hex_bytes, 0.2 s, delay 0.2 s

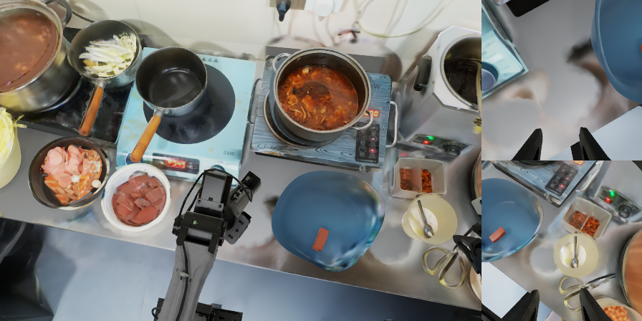R 449 765 105, -23 83 51, 91 0 41, 44. L -12 886 169, 30 91 28, 76 -6 -64, 39. Camera 1018, 0 95 32, 100 0 0

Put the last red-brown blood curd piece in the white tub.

80080080080080080085D87796481881A7B47B790A
